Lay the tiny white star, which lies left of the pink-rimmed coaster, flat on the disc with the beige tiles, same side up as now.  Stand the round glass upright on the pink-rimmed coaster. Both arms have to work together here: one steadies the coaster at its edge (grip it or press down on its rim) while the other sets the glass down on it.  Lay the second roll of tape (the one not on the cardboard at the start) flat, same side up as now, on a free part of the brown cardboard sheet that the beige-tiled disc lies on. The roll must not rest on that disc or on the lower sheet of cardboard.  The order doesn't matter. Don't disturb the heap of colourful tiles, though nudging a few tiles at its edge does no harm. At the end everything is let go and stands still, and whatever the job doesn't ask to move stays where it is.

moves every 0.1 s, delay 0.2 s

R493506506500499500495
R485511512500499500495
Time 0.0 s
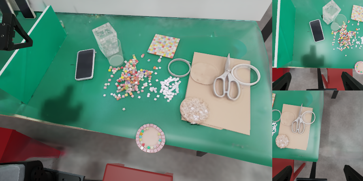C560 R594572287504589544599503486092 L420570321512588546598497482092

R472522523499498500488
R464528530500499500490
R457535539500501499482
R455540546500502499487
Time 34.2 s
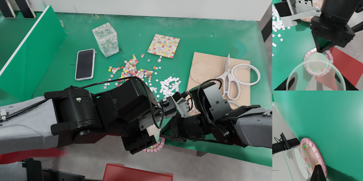C560 R503644282422562502562578504000 L493623284543589515534499406069

R505507496497502496500 L500512501499500503490
R505507496497502496500 L500511502499500503490
R505507496497502496500 L500511501499500503490
R505507496497502496500 L500510501499500503490
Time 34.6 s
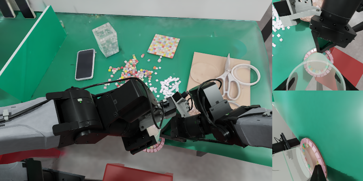C560 R503644282422562502562578504000 L493624284543589515534499406069

R505507496497502496500 L499508501
R505507496497502496500 L499505501
R505507496497502496500
R505507496497502496500
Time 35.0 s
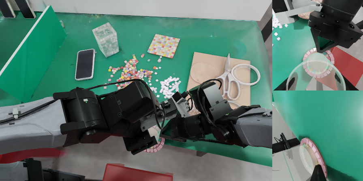C560 R503644282422562502562578504000 L493626284540590514534499406069

R505507496497502496500
R505507496497502496500
R505507496497502496500
R505507496497502496500
R505507496497502496500
R505507496497502496500 L499501500501500501521
R505507496497502496500 L499501500501500501521
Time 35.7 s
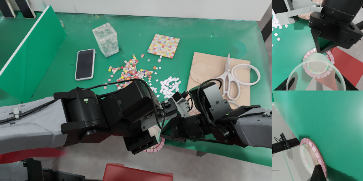C560 R503644282422562502562578504000 L493626284541590514534499406069

R505507496497502496500 L499501500500500501516
R505507496497502496500 L497502499
R505507496497502496500 L497502499
R505507496497502496500 L497502499
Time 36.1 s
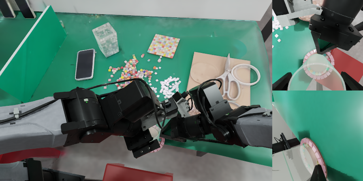C560 R503644282422562502562578504000 L494626284542590514534499406088

R505507496497502496500 L494495498
R505507496497502496500 L491487497
R510501496497502496500 L485475495
R515495496497502496500 L482461494
R525482495497501496500 L484451494
R532471496497501496500 L485450495
R531462498500500498529 L485460494
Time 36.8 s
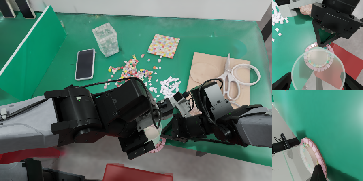C560 R505644282422563501563578502000 L490622283539591513535499406089

R521451503505498503529 L484469494
R509446510510496507540 L487478495
R504448513511496508522 L491482496
R496456515511496509512 L495485497
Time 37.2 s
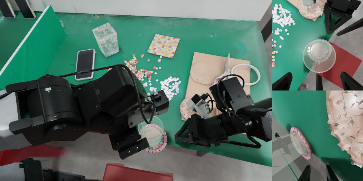C560 R519640277429571498571570491033 L487613282540591514535499406089

R490461516512496510500 L497484498
R487464518513496510500 L499484499502501498500
R485465520514497511500 L499483500502501497500
R484464523515497511500 L500485500502501497500
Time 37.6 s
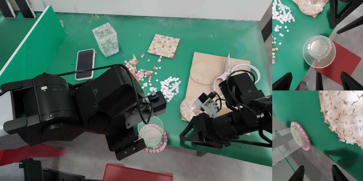C560 R523637275431572494572568489050 L485613281538592513535499406089

R484464524516498511500 L500491499
R485467521514498511500 L499498499
R488477514510498509500
R492489508505498506500
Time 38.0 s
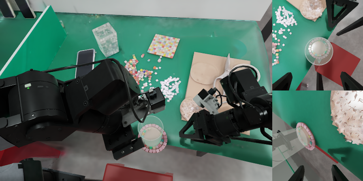C560 R522632278429570498570571494050 L485609281541590514535499406089

R495496505503499503500
R497499503
R499500502
hold
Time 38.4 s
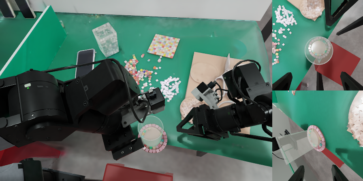C560 R519628281425566501566575499050 L485609281540590514534499406089

hold
hold
hold
R500502499
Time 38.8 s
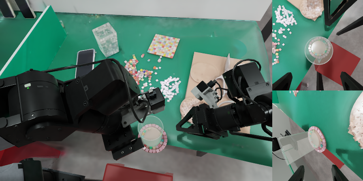C560 R519628281424565501565576500050 L485609281540590514534499406089

hold
hold
R501502500
hold
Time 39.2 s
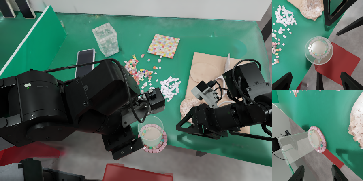C560 R519628281424565501565576500050 L485609281540590514534499406089

R501502500
hold
hold
hold
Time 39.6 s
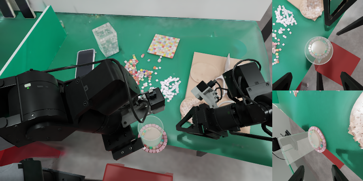C560 R519628281424565501565576500050 L485609281540590514534499406089

hold
hold
hold
hold
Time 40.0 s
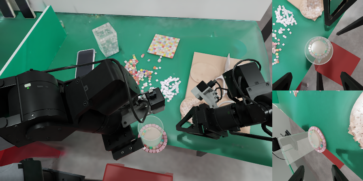C560 R519628281424565501565576500050 L485609281540590514534499406089

done
